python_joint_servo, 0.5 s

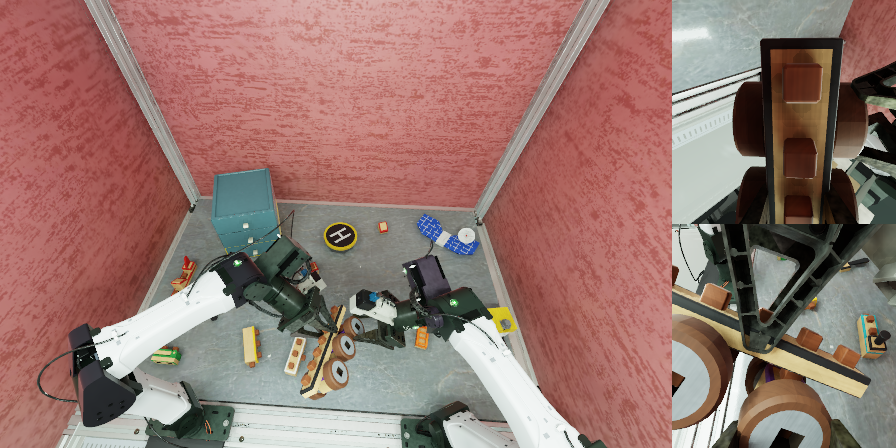R joints 24 65 63 -60 -50 -54, 168 -89 248, -5 81 -58, 100 3 -3, 52. L joints -46 85 82 -58 45 -61, 151 -20 260, -29 -73 -62, 19 -68 71, 31. Camera -78 -48 896, 63 3 -77, 6 -100 1
right.servo_j([0.418, 1.137, 1.093, -1.053, -0.877, -0.950])
right.gripper.move(0.052)
left.servo_j([-0.802, 1.492, 1.424, -1.016, 0.790, -1.066])
left.gripper.move(0.031)

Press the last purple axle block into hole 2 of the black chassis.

right.servo_j([0.432, 1.146, 1.105, -1.041, -0.871, -0.932])
right.gripper.move(0.010)
left.servo_j([-0.802, 1.492, 1.424, -1.014, 0.792, -1.066])
left.gripper.move(0.000)
